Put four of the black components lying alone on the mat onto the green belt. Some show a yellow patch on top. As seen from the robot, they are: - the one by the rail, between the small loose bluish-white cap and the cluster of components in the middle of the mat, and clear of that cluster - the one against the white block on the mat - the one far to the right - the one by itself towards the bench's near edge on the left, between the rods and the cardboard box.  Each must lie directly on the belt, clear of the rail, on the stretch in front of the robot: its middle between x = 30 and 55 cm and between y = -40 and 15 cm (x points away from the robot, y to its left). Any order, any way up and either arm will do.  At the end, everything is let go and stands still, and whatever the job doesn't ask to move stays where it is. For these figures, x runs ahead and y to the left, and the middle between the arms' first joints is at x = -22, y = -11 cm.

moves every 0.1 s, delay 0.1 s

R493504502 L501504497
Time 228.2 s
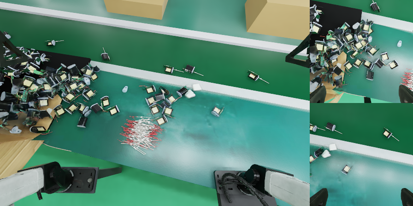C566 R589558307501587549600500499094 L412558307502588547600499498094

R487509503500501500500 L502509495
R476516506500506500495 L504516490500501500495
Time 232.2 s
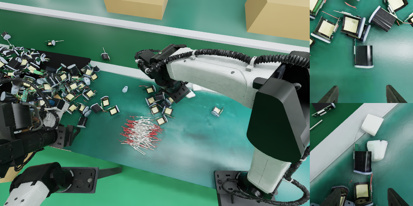C566 R525621320536589528558502419060 L422622281507590544598501482061

R505508496499501495500 L504501502503502499500
R505505496499501495500 L504500502503502499500
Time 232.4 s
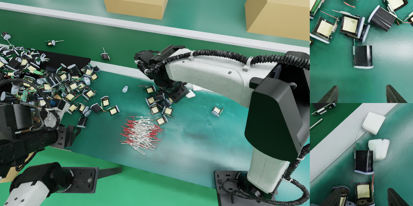C566 R524623321536589528558503419060 L422622281508589544598501481061

R506504495498500495500 L504500502502502499500
R507503494498500494500 L503500502502502499500
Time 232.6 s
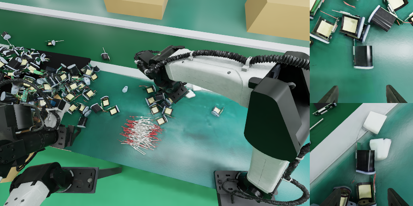C566 R524623321535589529558503418060 L422622281508589544598501481061

R507503494498500494500 L503500502
R507503494498500494500 L503500501
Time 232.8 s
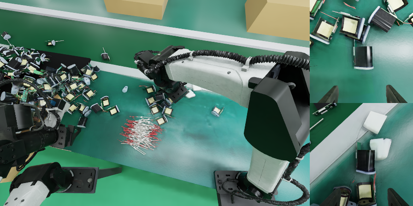C566 R524623321536589529558503418060 L422622281508589545598501481061

R507503494498500495500 L503500500
R507501495498500496500 L502499501
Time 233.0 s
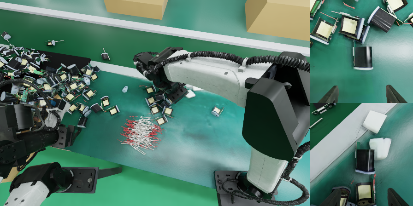C566 R524624321537588529558502418060 L422623281508589545598501481061

R506499496498500497500
R505499497498500498500
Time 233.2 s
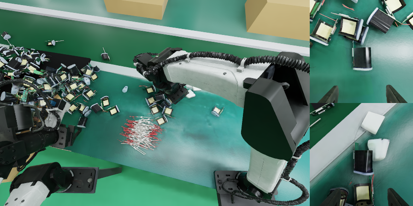C566 R524624320538588528558501418060 L422622281509588546598501480061

R503500498
hold
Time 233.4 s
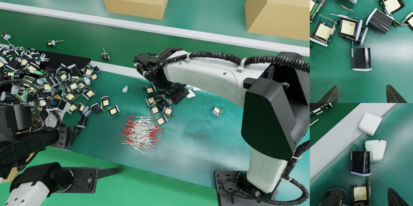C566 R525624320539588528558500418060 L423622281509588546598501479061

hold
hold
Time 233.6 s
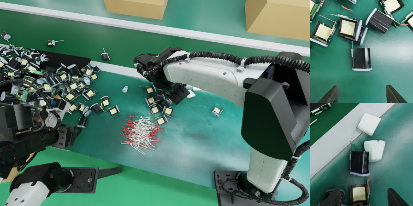C566 R525624319540588527558499418060 L423622281509588546598501479061

hold
R501506503 L501505503500499500500
R502511505500501500500 L503511507500498500500
R505519508 L503519513500497500500
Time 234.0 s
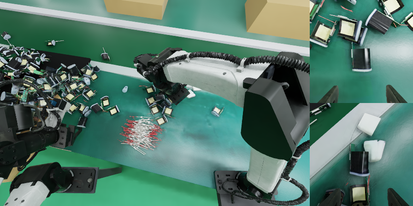C566 R525624319540588527558499418060 L423623282510588547598501478061

R507526510501502501500 L501523517500494500500
R508526513502502502500 L497524519500493501500
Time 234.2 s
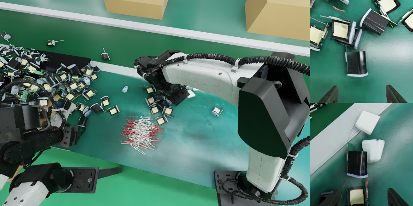C566 R526626319541587526558497418060 L425625282511588546597500476061

R507523516503501503500 L496519521503493502500
R503516516504500503500 L495512520505494502500
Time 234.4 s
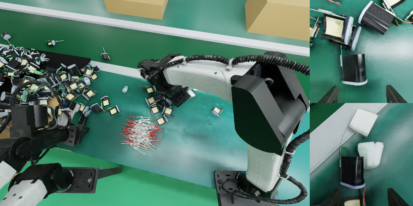C566 R529631319543587523556495417060 L426631284512590543597498477061

R500512514504499503500 L495508518505495502500
R499509512503499503500 L494503514504495502500
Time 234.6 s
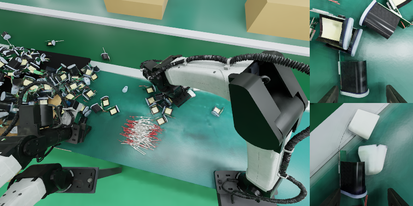C566 R530633321543587524555496417060 L426634286511589543598498478061

R499508509502499502500 L495501510503496502500
R500506508 L495501507502496502500
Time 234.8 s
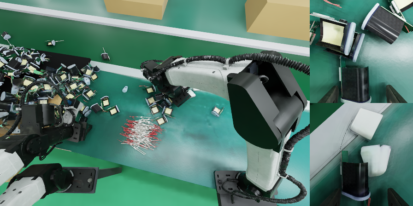C566 R530634321542587525555497417060 L426635288511589545598498479061

R499504508502499502500 L495502503500496502500
R499503508502499502500 L495503501499496502500
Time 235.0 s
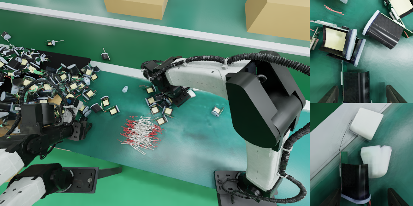C566 R530635321542587525555497417060 L426635289511588546598499479061

R499503508502499502500 L495503500499496502500
R499503508502499502500 L495503500499496502500
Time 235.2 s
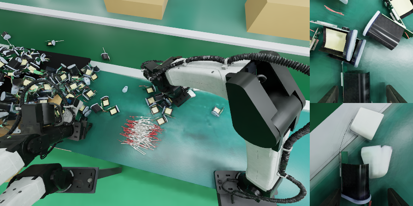C566 R530635322542587525555497417060 L426635289511588547598499479061

R499503506 L496503499499497502500
R499502504 L497501499
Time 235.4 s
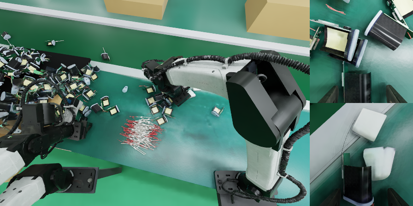C566 R530635322542587525555498417060 L425635289510588546598499480061

R498501502 L498501500
R499501501500499501495 L499501500499499500495
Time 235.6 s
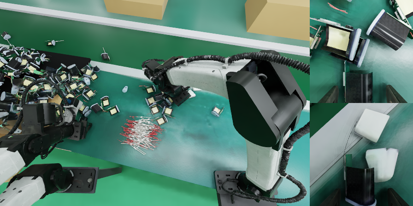C566 R530636323541587526556499417060 L425635289509588546598500482061

R500500500500500500495 L500500500500500500495
R500500499500500500490 L500500499499500499490
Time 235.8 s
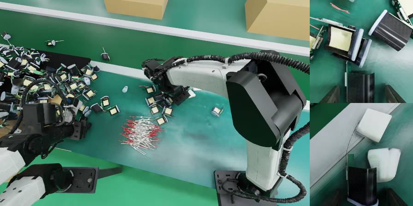C566 R529636324540587527556500417057 L424635289508588547598501482058

R501500498499500500490 L500500498499500500490
R501500498499500500490 L500500498499500500490
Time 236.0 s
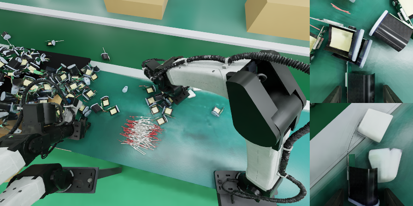C566 R529636324540587527556500417052 L424635289508588547598501483054

R501500498499500500490 L501500498499500500490
R500500498499500500490 L500500498499500500490
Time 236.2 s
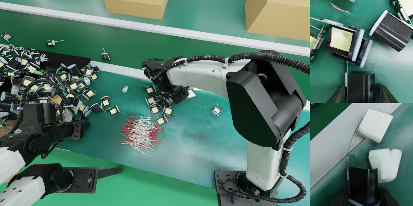C566 R529636324540587528556500417043 L424635289508588547598501483044

R500500498499500500490 L500500498499500500490
R500500498499500500495 L500500498499500500490
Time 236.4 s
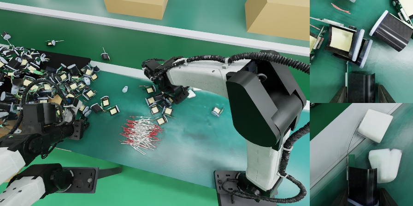C566 R529636324540587528556500417041 L424635289507588547598501483041

R500500498499500500495 L500500498499500500495
R500500498499500500495 L500500499499500500495
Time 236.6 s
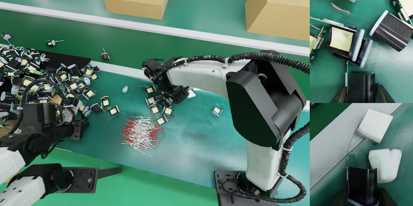C566 R529636324540587528556500417041 L424635289507588547598501483041

R500493498499500500505 L500493499499500500495
R500487498 L500486499499500500505
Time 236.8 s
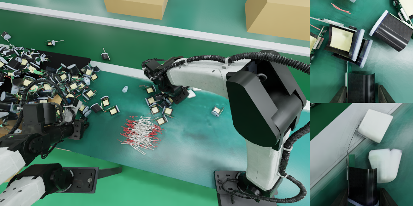C566 R529636324540587528556500417041 L424635289507588547598501483041

R500475498 L500475500
R500465498 L500466503
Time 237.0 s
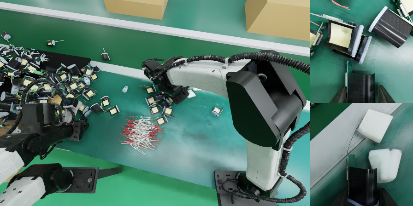C566 R530636323541587527556499417041 L424634288508589545598500483041

R498458501 L500465504
R495455504503500503500 L500469502
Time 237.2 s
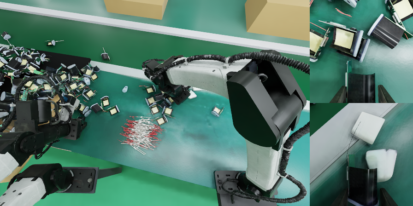C566 R531634322543587524556495418041 L424629289507589545598501483041

R495460505503500504500 L500481500
R495467504504500504500 L500489500
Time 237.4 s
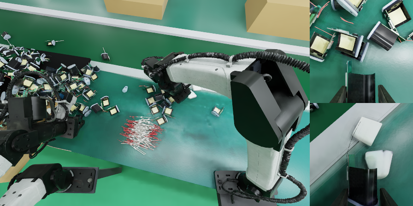C566 R531631322544587524556494418041 L424625288507589545598501483041

R495473505504500504500 L500492503
R495476505504500504500 L500492505
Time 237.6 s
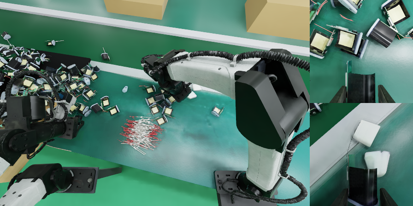C566 R531629322544587524556494418041 L424625287508590543598500483041

R494476505504500504500 L500491507504500500500
R494476506504500504500 L500490508504500500500
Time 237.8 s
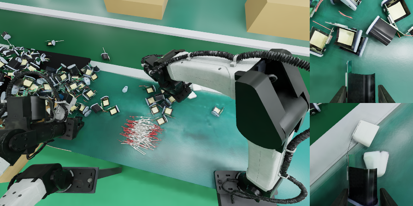C566 R531629322544587523556494418041 L424625287508590543598500483041

R494479506504500504500 L500491508504500500500
R496486504503500503500 L500493507504500500500
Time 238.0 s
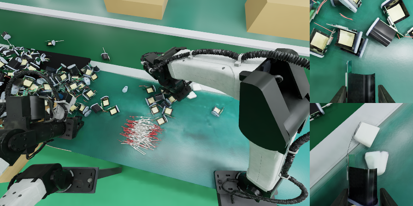C566 R530626323542587525556496417041 L424624288508590544598500483041

R499495501 L500496504
L500498503
